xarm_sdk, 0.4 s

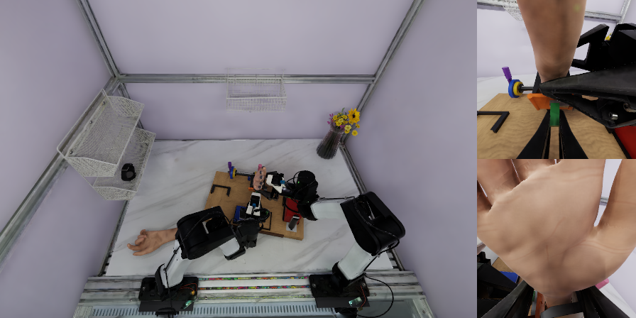R 340 -29 175, 36 93 -8, 88 -31 36, 57. L 305 -20 116, 97 -23 -2, -23 -97 2, 12. Camera -119 71 883, 63 -2 -77, -2 -100 1
right.set_servo_cartesian([340.5, -29.5, 174.5, 102.1, -68.3, 147.5])
right.set_gripper_position(505)
left.set_servo_cartesian([305.5, -20.3, 116.4, 129.7, -88.5, 37.2])
left.set_gripper_position(105)

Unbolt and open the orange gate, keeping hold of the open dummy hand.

right.set_servo_cartesian([340.5, -29.6, 174.5, 102.1, -68.3, 147.5])
right.set_gripper_position(141)
left.set_servo_cartesian([308.9, -2.3, 116.3, 188.9, -89.2, -24.7])
left.set_gripper_position(0)
